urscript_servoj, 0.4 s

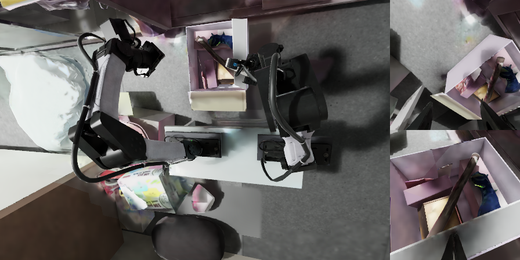R joints 16 134 33 45 -38 -42, 289 18 177, 25 72 -65, 94 -33 0, 0. L joints 21 114 72 -50 0 -23, 321 298 292, -2 -1 -100, 70 -72 -1, 56. Camera 266 -65 987, -27 31 -91, -6 -95 -30
servoj([0.2850, 2.3451, 0.5758, 0.7869, -0.6633, -0.7353]) # right
rq_move(255) # right
servoj([0.3618, 1.9864, 1.2560, -0.8670, 0.0061, -0.4064]) # left
rq_move(99) # left

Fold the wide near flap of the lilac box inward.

servoj([0.3452, 2.5066, 0.6461, 0.8949, -0.5839, -0.6624]) # right
rq_move(97) # left
